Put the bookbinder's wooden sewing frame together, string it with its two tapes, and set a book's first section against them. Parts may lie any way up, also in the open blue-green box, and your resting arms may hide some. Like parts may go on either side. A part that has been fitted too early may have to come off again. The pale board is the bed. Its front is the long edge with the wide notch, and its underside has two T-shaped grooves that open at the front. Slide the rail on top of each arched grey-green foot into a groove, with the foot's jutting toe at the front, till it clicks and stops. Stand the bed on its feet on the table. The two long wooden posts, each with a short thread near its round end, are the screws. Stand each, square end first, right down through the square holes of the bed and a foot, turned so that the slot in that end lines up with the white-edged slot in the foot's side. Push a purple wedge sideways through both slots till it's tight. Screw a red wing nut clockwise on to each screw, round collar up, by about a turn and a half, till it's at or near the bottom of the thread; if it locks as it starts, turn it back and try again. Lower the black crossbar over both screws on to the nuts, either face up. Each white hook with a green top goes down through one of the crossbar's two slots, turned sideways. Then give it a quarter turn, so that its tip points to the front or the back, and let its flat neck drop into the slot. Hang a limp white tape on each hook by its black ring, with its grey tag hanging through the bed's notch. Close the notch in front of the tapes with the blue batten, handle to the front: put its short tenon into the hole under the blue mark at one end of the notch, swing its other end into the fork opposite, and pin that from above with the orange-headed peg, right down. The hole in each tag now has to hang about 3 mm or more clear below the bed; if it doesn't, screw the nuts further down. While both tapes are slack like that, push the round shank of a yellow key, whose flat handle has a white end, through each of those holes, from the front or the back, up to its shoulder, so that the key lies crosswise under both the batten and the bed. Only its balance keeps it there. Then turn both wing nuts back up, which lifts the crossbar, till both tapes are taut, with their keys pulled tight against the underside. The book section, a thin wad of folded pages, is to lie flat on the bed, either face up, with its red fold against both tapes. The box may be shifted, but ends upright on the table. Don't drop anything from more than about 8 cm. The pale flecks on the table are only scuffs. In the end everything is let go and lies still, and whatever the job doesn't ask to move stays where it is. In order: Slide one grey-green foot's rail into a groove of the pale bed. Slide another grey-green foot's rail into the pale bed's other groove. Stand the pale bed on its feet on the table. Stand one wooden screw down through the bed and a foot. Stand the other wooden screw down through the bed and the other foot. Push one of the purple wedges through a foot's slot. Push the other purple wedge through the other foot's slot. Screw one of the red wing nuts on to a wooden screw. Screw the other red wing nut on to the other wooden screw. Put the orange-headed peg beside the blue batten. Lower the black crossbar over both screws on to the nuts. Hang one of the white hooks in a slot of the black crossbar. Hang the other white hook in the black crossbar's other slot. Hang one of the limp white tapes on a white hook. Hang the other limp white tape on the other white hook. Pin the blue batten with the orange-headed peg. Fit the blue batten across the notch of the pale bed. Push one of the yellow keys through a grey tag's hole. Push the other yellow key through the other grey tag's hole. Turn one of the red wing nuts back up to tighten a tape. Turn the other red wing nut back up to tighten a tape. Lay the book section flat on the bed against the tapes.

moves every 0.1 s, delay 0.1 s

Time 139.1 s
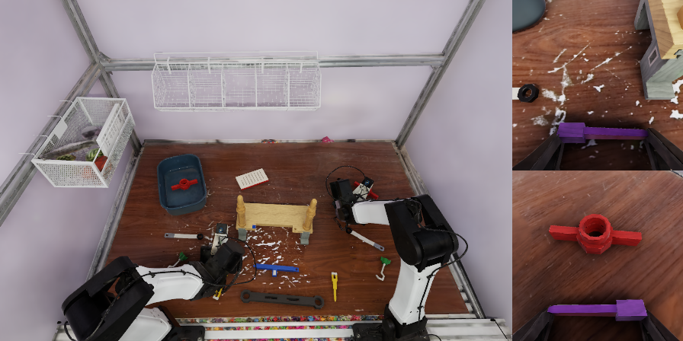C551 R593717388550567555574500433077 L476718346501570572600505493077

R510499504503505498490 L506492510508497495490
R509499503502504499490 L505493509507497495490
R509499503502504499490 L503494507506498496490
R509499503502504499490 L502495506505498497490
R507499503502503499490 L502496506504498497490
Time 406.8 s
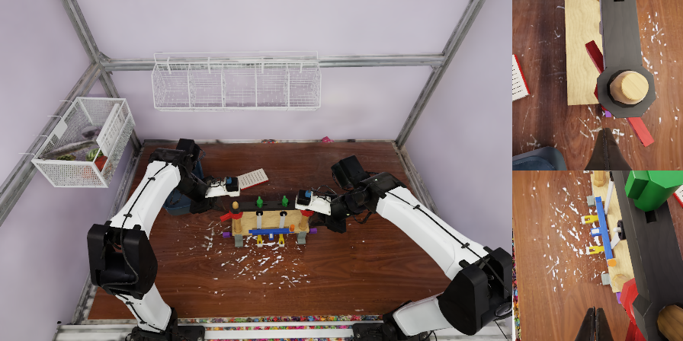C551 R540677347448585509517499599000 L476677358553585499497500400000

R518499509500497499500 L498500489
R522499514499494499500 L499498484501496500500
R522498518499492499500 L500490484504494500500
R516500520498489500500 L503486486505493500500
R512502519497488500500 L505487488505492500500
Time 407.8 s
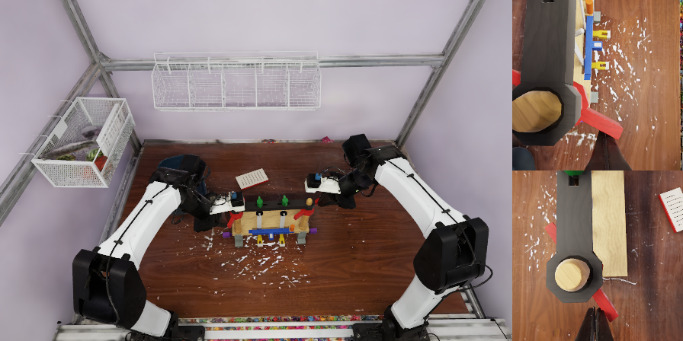C551 R547675364447585503497495600000 L481678344551586501507496400000

R483503514495489499500 L514491499504490499500
R481504508495490499500 L514491501504490499500
R480504502494491499500 L513491504504491499500
R483505498494493499500 L510491506504492499500
R489506496494495499500 L506491507505493499500
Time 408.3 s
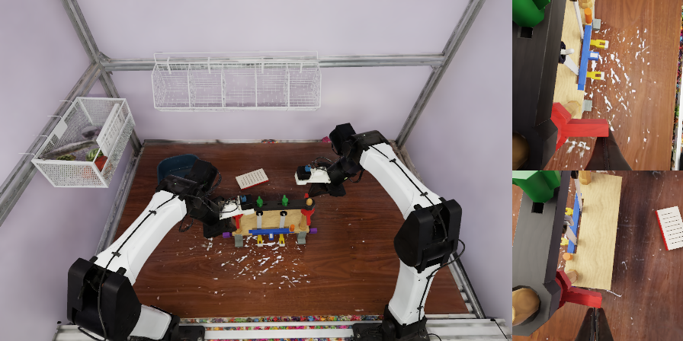C551 R540674370447585497485494599000 L486678342551586504515496401000

R491506495494496499500 L505491507505494499500
R492507495494497499500 L505491507505495499500
R490506495494497499500 L506490507505495499500
R489507495494497499500 L506490507505496498500
R489507495494496499500 L506490507506496498500
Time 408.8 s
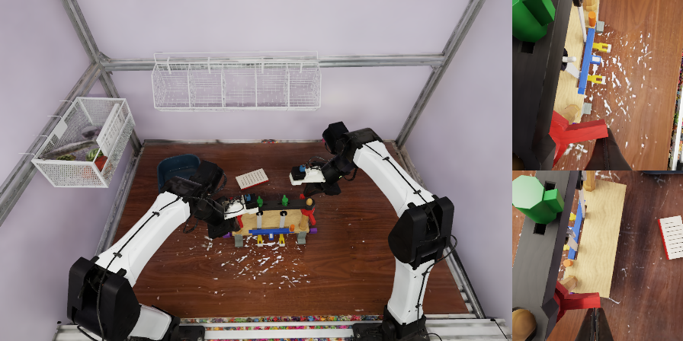C551 R537674369448585495481494598000 L489679342550587505519495402000

R490507496494497499500 L506490508506496498500
R493507496494498499500 L505490507506496498500
R496507496494499499500 L503490507505497498500
R498507496494499499500 L501490507505497498500
R498507496494499499500 L500490506505498498500
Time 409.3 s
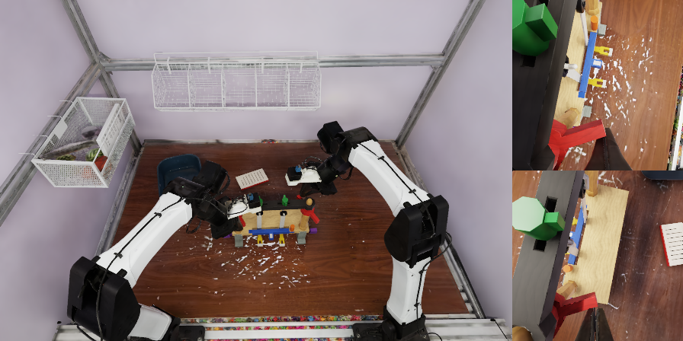C551 R535674369448585494478494597000 L490679342550587506521495402000

R498507497494500499500 L501490506506498498500
R498508497494500499500 L500490506506498498500
R499507497495500499500 L500491506505499499500
R499505497496500499500 L500494504503499499500
R500501498 L500498503
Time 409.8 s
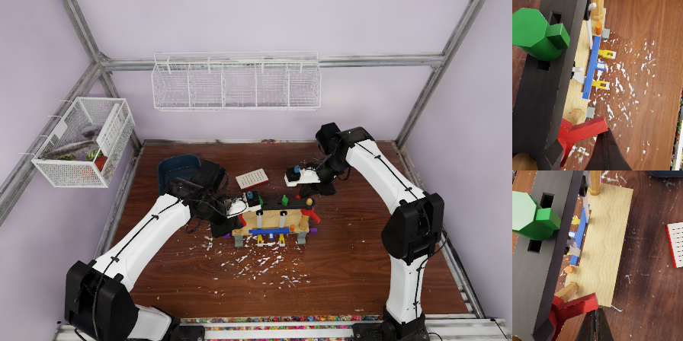C551 R534676369449585489478499598000 L490677343551586510522499402000

L500498502
L500498502
hold
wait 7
R510499502500504500500 L491498500501503500500
R521498504500507500500 L480497500501506500500
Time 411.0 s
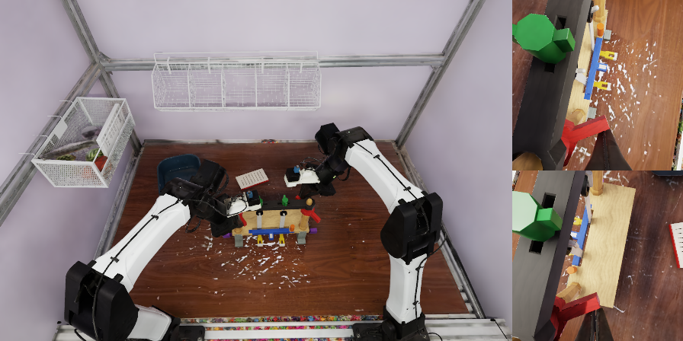C551 R534676368449585489478499597000 L490676344551585511522500402000

R529493500500510500500 L473493502500509500500
R534487496501512500500 L471489502499512499500
R532478489503512500500 L476488504498514499500
R527474484505511500500 L480493505495516499500
R521480479504511500500 L486500507493516500500
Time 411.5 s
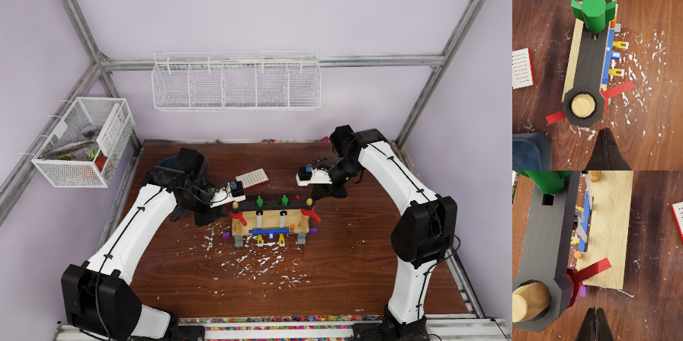C551 R544673365448585492489503599000 L478670351551585513515506401000

R518488477503512500500 L490503510493516499500
R510495474503513499500 L497506513494515499500
R503497473504513499500 L502506516494512498500
R494497476505514499500 L513507516494509498500
R487496479505515499500 L520506514494507498500
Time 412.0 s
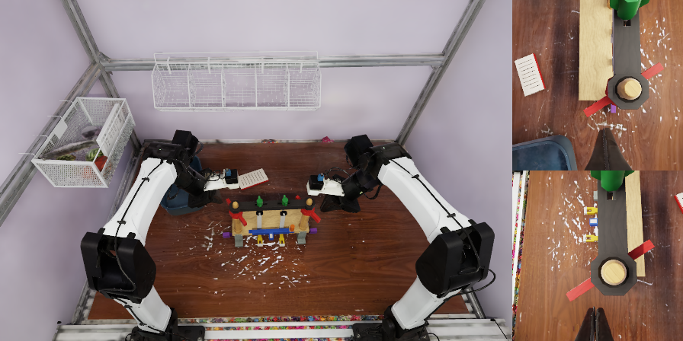C551 R547671352446584497502504600000 L476669362551586506502506400000

R481498487505516498500 L528506509493505498500
R478499494505517498500 L533506506493503498500
R475500504505514498500 L535508498493501499500
R474500511505512498500 L534509493492500499500
R482504515505509498500 L524514492493499500500
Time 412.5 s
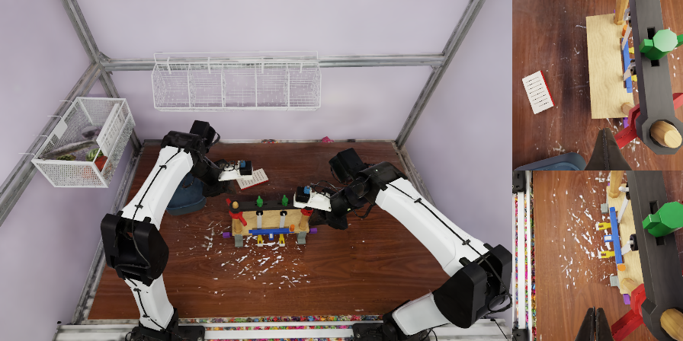C551 R535670343447585502511505599000 L488668366552585502496505400000

R489510517506508499500 L515520495494498500500
R497515518506507499500 L506526498494498500500
R500519515506505498500 L502531497494498501500
R502515512505504498500 L500523497495499501500
R501508512506503499500 L500517497496499501500
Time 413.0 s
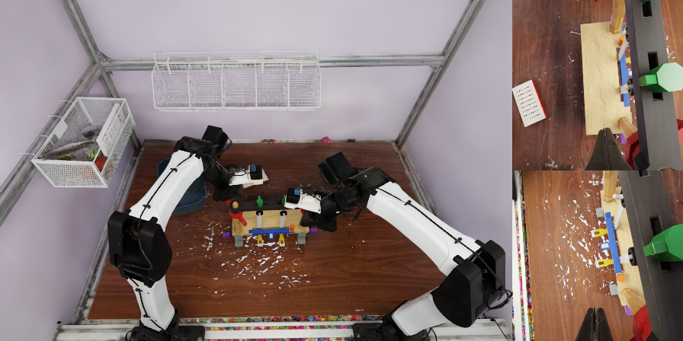C551 R532675345447585504516505599000 L492674365553585501497503400000

R501504512506503499500 L500511497496500501500
R502504511505503498500 L499511496496500501500
R503504509504503498500 L499511495495500501500
R503504509504503498500 L499511494495500501500
R503504507504502498500 L499511494495500501500
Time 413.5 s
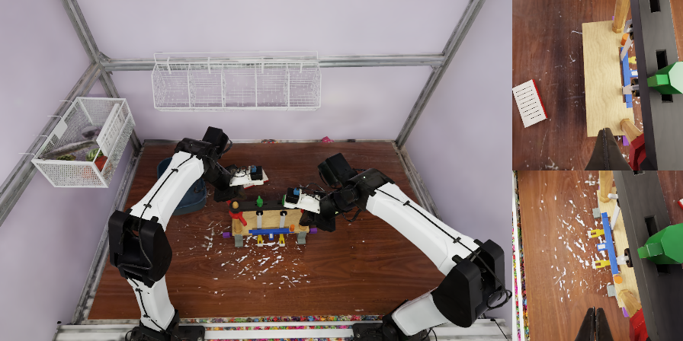C551 R532675347447585507517502599000 L492674365553585502497504400000

R502502505503502499500 L499509495496500501500
R501500503 L500506497497500500500
R500498502 L500504498
R500497500 L500503499
R500498499 L501502499
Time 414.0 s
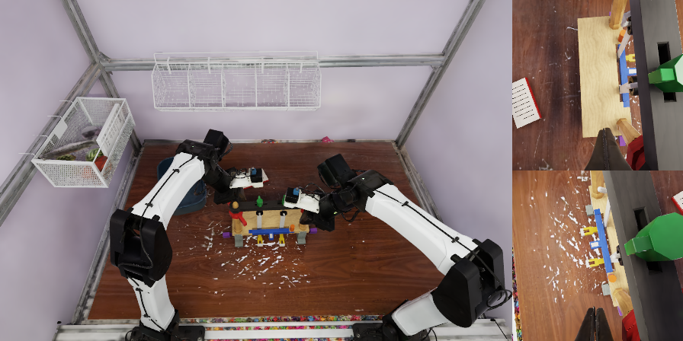C551 R533676348449585510519500598000 L492676364552585499497501400000

R500498499 L501500498
R500498499
R500498499
R500498499
R500498499
R500498499
R500498499
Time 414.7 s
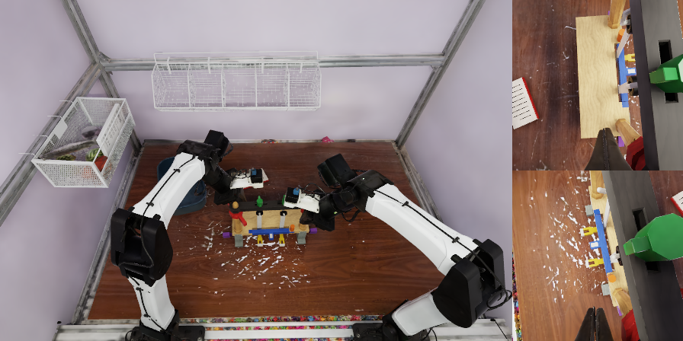C551 R533676348449585510519500598000 L492677364552585498497500400000

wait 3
R510500498 L490499503
R520499497 L479498506
R527499498499498500500 L471498504
R530499500499496500500 L469497502
R526501503499491500500 L472497494
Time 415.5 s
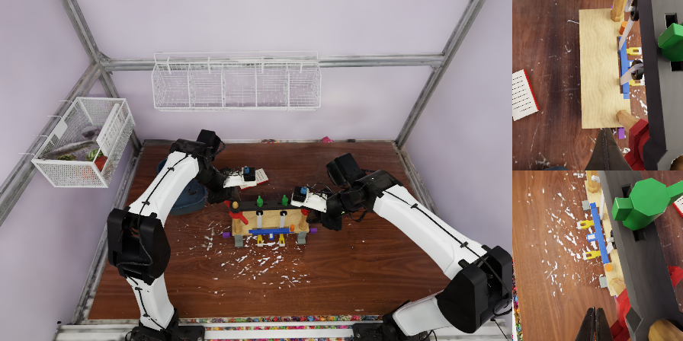C551 R540675349449585512521498598000 L485677366553585499500499400000

R524502506499488500500 L475497486
R519501512499486500500 L478495478
R514500518498485501500 L482490475503502500500
R508502522498485501500 L489489472504501500500
R504502522498485501500 L495490471503499500500
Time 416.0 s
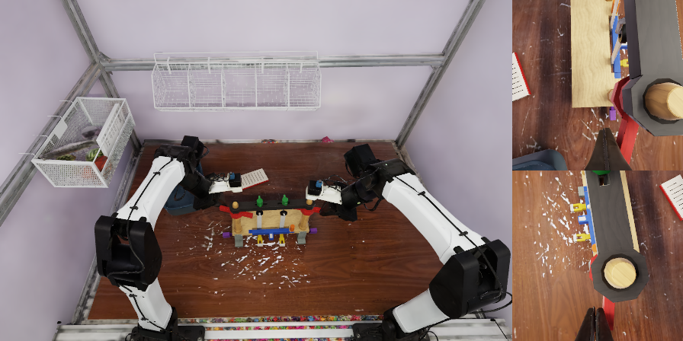C551 R548674356449586508510497599000 L477677359552585498500497400000

R497502521498485501500 L500492471503496500500
R491501520497485501500 L505493475503494500500
R485502518497485502500 L511494479503491500500
R482503515496486502500 L516494482504490500500
R478504510496486501500 L520495489504489501500
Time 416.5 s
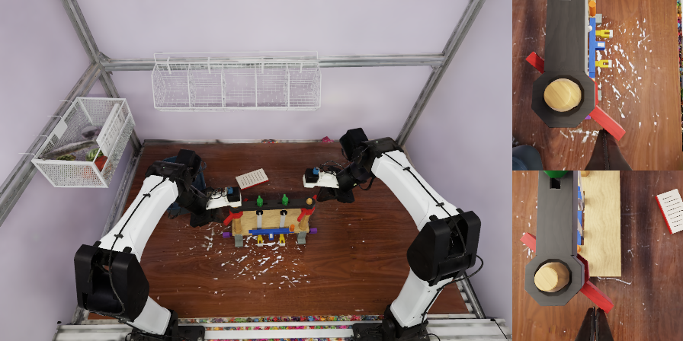C551 R546673367448586502496495600000 L479676345553585500506496400000

R474504506495486501500 L521495494504487501500
R472504499495487501500 L522495502504487501500
R474506495495489501500 L520495507504488501500
R478506492494491501500 L517494511504489501500
R484507492494493501500 L511494511505491501500
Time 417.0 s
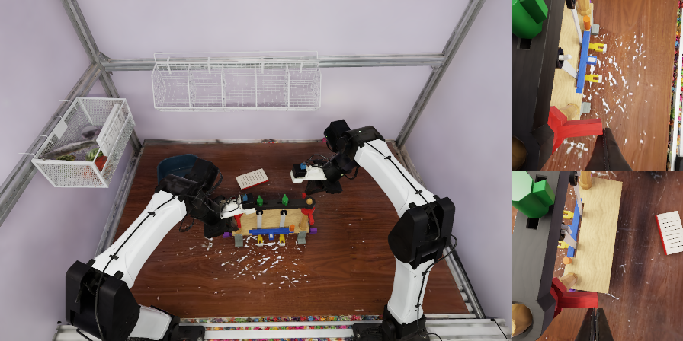C551 R537672370449586496483494598000 L488676341551586504516495401000

R487507492494494501500 L509494513505492500500
R488508491494494501500 L509494514506494500500
R486508490494494501500 L510494514506495500500
R485509490494494501500 L511494515507495500500
R485509489494494500500 L511493516507496499500
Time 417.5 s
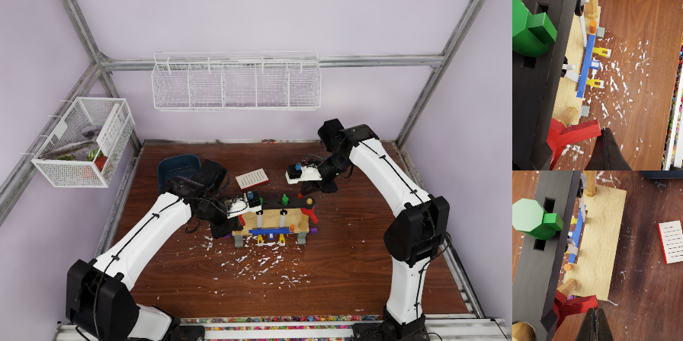C551 R534671369449586495479494598000 L491676342550586507523495403000

R485510489493494500500 L512493517507496499500
R487511490493495500500 L510493516507497499500
R491511491493496500500 L508493517507497499500
R493512493493496500500 L506493517507498499500
R494512493493497500500 L505492517507498499500
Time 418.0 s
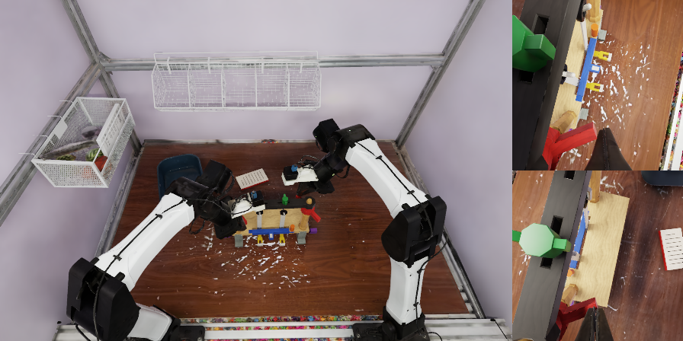C551 R532671368449586494477493597000 L493677342550586507526494404000

R494512493493497500500 L505492517508499499500
R494512493493497500500 L505492516508499499500
R494511493493497500500 L505492516508499499500
R495511493494497499500 L503492514507499499500
R496511493495498499500 L502493511505499499500
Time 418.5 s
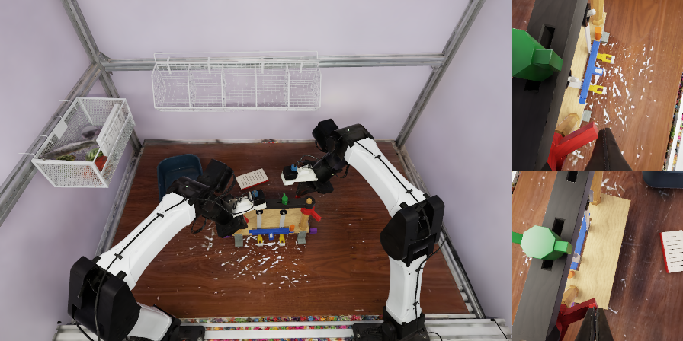C551 R531671368448585492476495597000 L494676344550586511526497403000

R497511494495498499500 L501496506503499499500
R497511494495498499500 L500498502
R497511494495498499500
R497511494495498499500
R497510494495499499500
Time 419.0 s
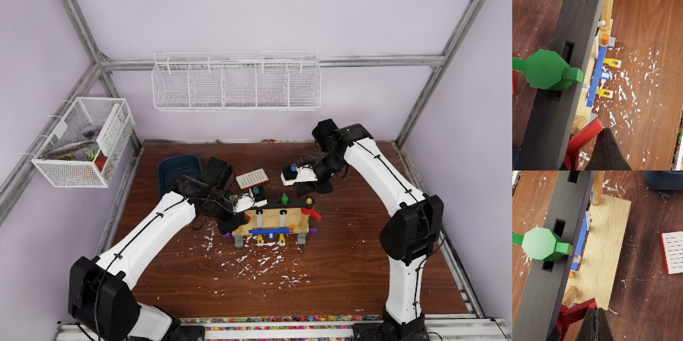C551 R531671368448585491475495597000 L494675346550585513526500404000

R498510494495499498500
R498511494495499498500
R501500498497500499500 L497500499500501500500
R504490502500501500500 L492499498501502500500
R513489503498504499500 L490499496500503500500
R523490504497508499500 L488499494500504499500
R529492504497510499500 L487499491499505500500
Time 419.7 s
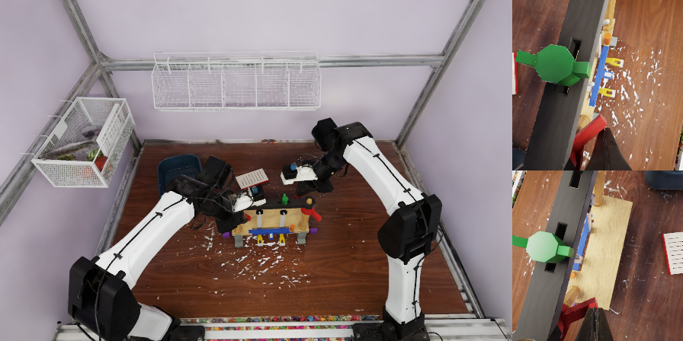C551 R532670367448585489475497597000 L493675347550585515526501403000

R533493504497511499500 L487500488498505500500
R533493498499511499500 L487501485497505500500
R531490492501511500500 L488501483496505500500
R529485486503512501500 L489501482495505501500
R526481487506513501500 L490501482494505501500
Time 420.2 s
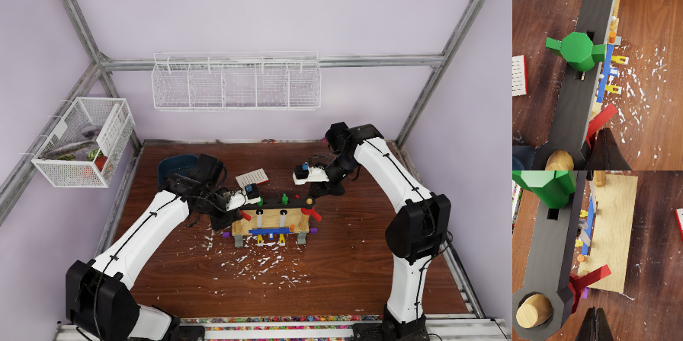C551 R542673365450585487486507599000 L490673349552584517523505403000

R520482484507513501500 L491498481494504501500
R514485481507513501500 L492494482494504501500
R507488479507514501500 L492490482494504501500
R503489479507515501500 L492488482493504500500
R494489482507516500500 L491489481492503501500
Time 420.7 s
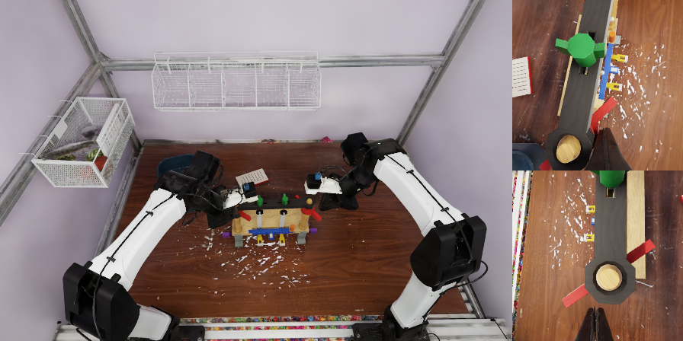C551 R547671353448585494499506600000 L488669349552584517521507402000

R488489485507516500500 L490491480491503501500
R482490492507516499500 L490492479491503501514
R480492498507517499500 L490492479490503501506
R478493506507515499500 L489491479490502501505
R478493512507513500500 L489489479490502501500
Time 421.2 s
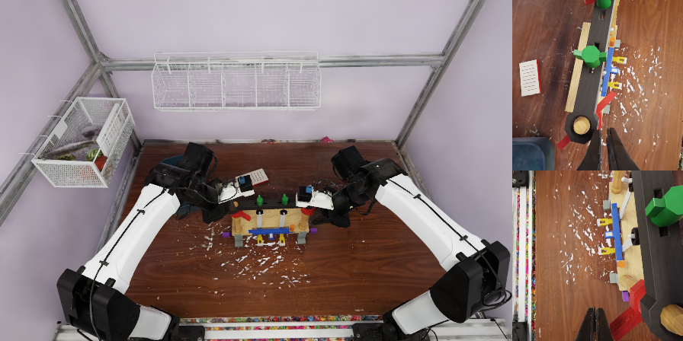C551 R537671343448586499509506599000 L486662349553583518521508402004

R486498517507511500500 L486483477490502500507
R493505518507509500500 L483476474489502500505
R500511518507508500500 L483476480489501499510
R502514516506507500500 L486481485489500498508
R502507515506505500500 L492497501488500497519
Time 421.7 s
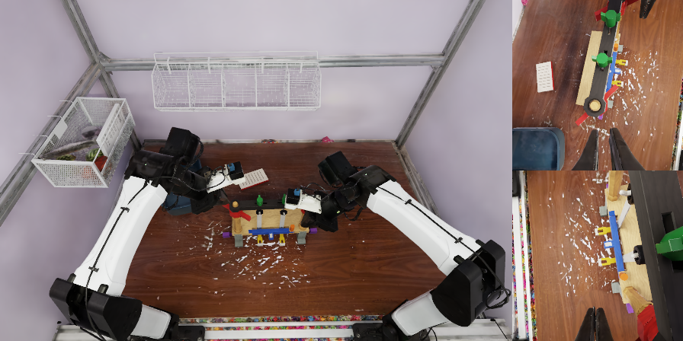C551 R533675344449586502514506599000 L481648350554581522523511403017

R501499515507505501500 L498508515488499496515
R502495515508504501500 L504519527489499496518
R502495513507504500500 L507524533490498495511
R503495512506504500500 L508525536493498494516
R503495512506504500500 L507525539495497493511
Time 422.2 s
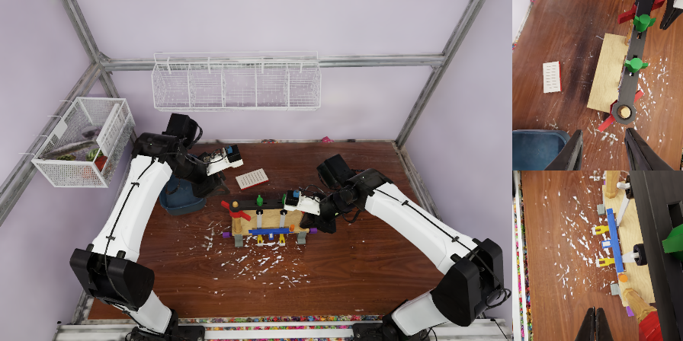C551 R532676345449586504515505599000 L482653364556581519527504404046

R503495510505504500500 L506526540496497493516
R503495508504503500500 L506527541496497493511
R503496504503502500500 L505530540496497492516
R502496502 L504532539496497492510
R501496500 L504535536496497493516
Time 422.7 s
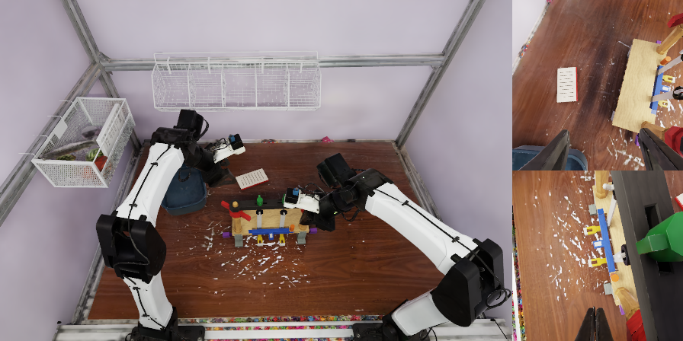C551 R533675347449586509518500598000 L483665384560577523532503405072

R501498499 L505536536497498493511
L510538534497499493509
L513540533497499494500
L515541532496499494500
L516542531496500495500
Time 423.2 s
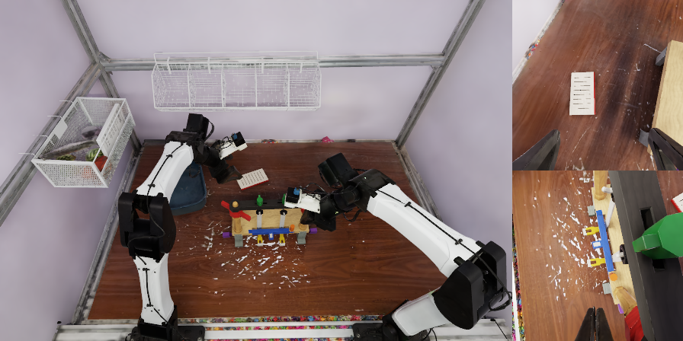C551 R533675347449585509518500598000 L486680401562574527536503407085

L517544528496500496500
L517546524496500496500
L519548518495500497500
L520549516495501497500
L516541511495501497500
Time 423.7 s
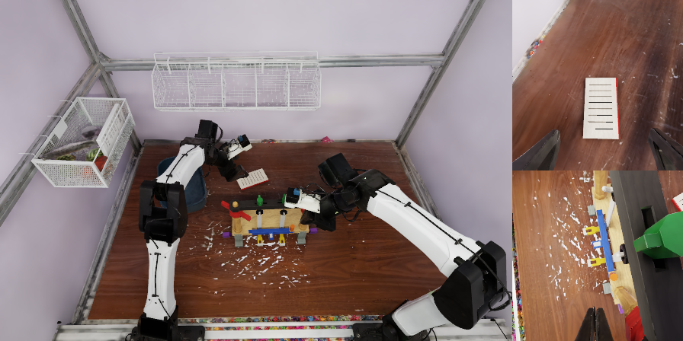C551 R533675347449586509518500598000 L491696414564571529538503408085

L513535506495501497500
L508522499495501498500
L506513495495501498500
L505508492495501498500
L504509490494502499500
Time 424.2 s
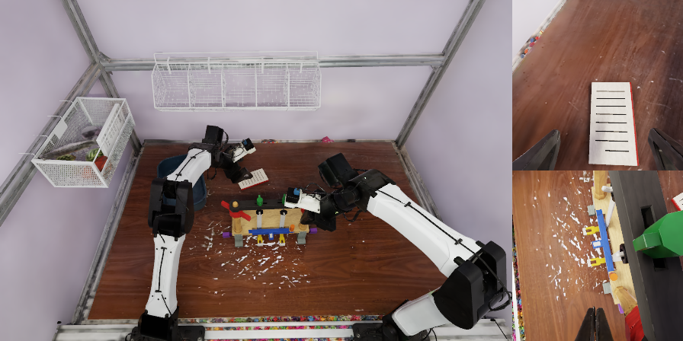C551 R533675347449586509518500598000 L494703419565570530539504408085

L504510488493502499500
L504511487492502499500
L503512487492502499500
L502511489493501500500
L501508492496501500500
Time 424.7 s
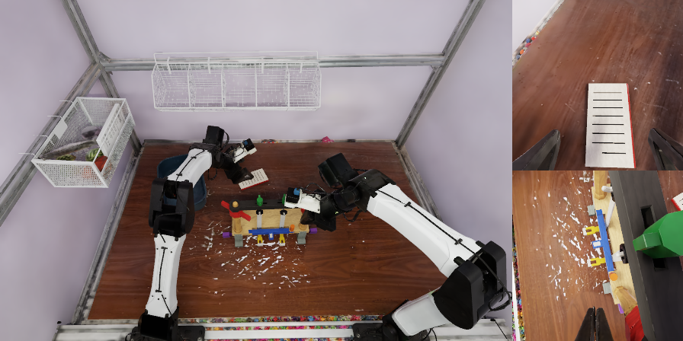C551 R533675347449586509518500598000 L494704417566571527538500407085

L500503496
hold
hold
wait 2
R505499501500500501500 L505510501
R510499501 L510518503
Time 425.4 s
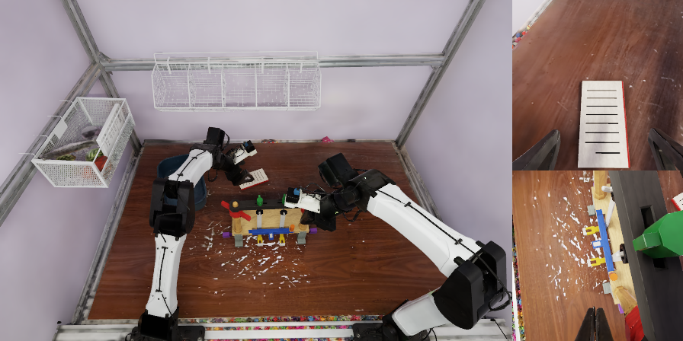C551 R533675347449586510518500598000 L495705416566571525537498407085

R509498500 L510517504
R507498498500499502500 L510521504
R505498496 L508520506
R506499496 L507518507
R505499497 L505515507
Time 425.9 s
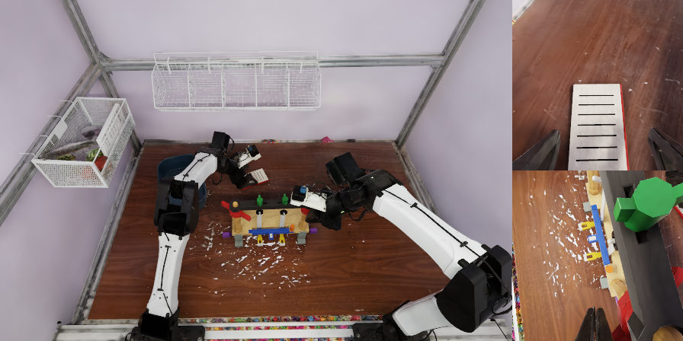C551 R537674348448585511521499598000 L499712416567571523536497407085

R507500498 L503513506
R508501498 L502511506502498501500
R510502499500497499500 L501511506502498502500
R511503499500497499500 L500512505502498502500
R512503500500496498500 L500513505
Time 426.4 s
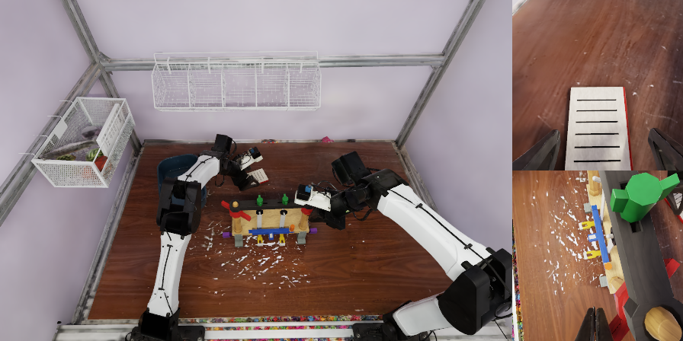C551 R539673348446583511519499598000 L501714417567570524536497407085

R513504501500496497500 L499513505
R511505500499497497500 L499511505
R509505500499498496500 L498509504
R507505500499499496500 L498507504
R507505501499500496500 L498506504
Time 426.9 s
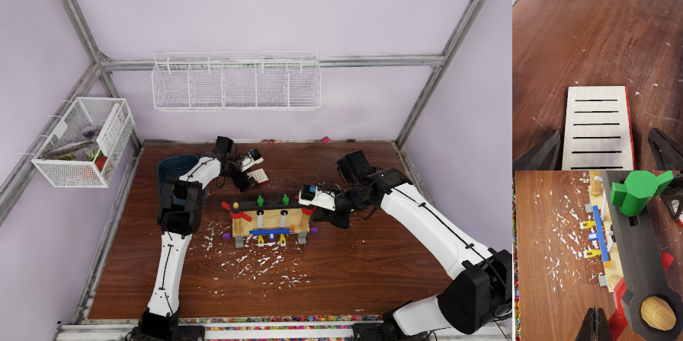C551 R541673348444582510516499599000 L501716417567570524536498407085

R507505501499500496500 L498506504
R507505501499500496500 L498506504
R506505501499500496500 L498506503
R505505501499501496500 L499504502
R503505501499501497500 L500503501
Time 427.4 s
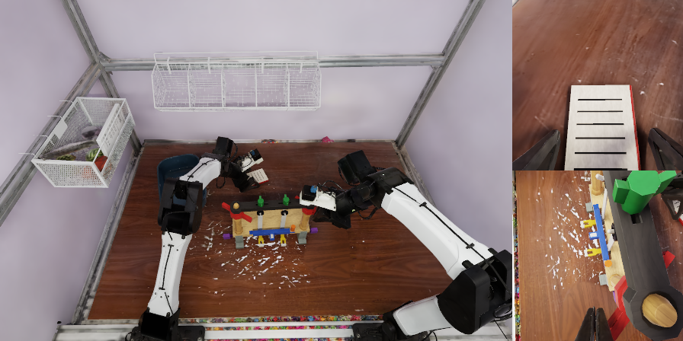C551 R541673348445583509515499599000 L500717418565571526537499407085

R502504502
R502504502
R502504502
R502504501
R502504501
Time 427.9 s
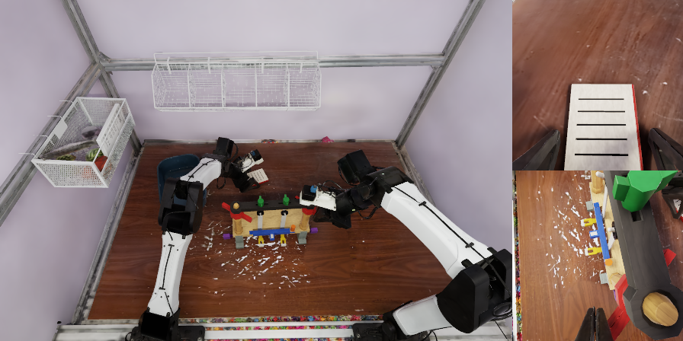C551 R542673348445583509515499599000 L500718418565571526538499407085

R502504501 L500499500499500500467
R501504501 L500499500500500500467
R501503501 L500499500500500500482
R502503501 L500499500500500500488
R502503501 L500499500500500500488
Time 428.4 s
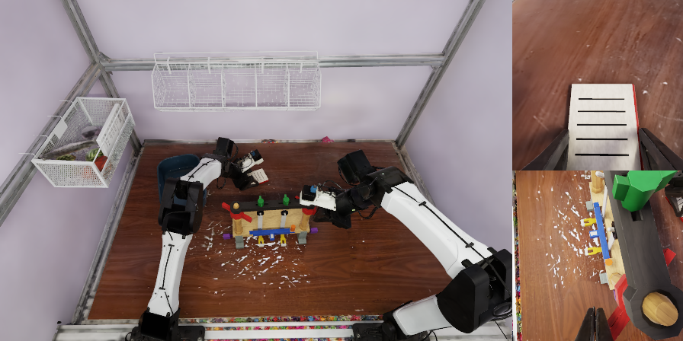C551 R542673348446583509515499599000 L500718418565571526538499407065

R501504501 L500499500500500500488
R501503501
R502504501
R501503501
R501503501
R501503501
R502503501
R501503501
R501503501
R496503498499502498500 L501485498
R490503495499503497500 L502471497500501500490
R489495495499503497500 L508458486499504500490
R489486496500503498500 L513446478500506500490
R490478498 L518438466501509499490
R489472497500501503500 L521431459502511498490
R487475496500500506500 L522436447501514497490
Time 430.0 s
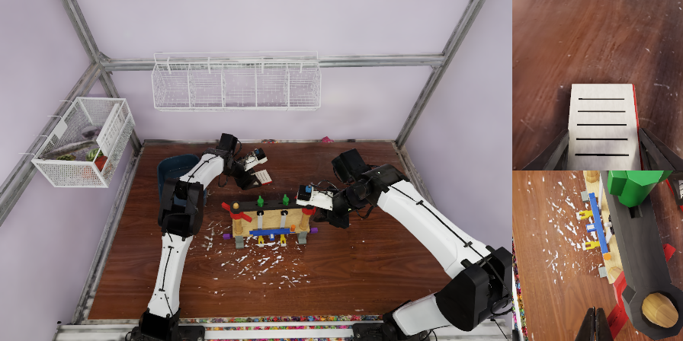C551 R542671348454588511520498598000 L505707409565574519532495406065

R486482494500499507500 L522447437499515497490
R486488493499498507500 L519465432497516497490
R486488493500497507500 L517477432497516497490
R485488494500497508500 L513486441498514497490
R484487495501497508500 L510491448500512496490
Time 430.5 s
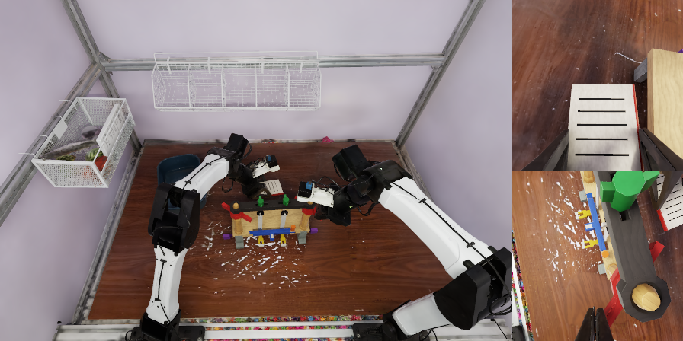C551 R542670348455589511521498598000 L512697385567574503515490402065

R485487496501497508500 L507493461501509496490
R488488497501498508500 L506493470503508495490
R491490498501499506500 L506493483505506494490
R495493499501499504500 L505494488505504494490
R497494500501499503500 L504493491505503495490
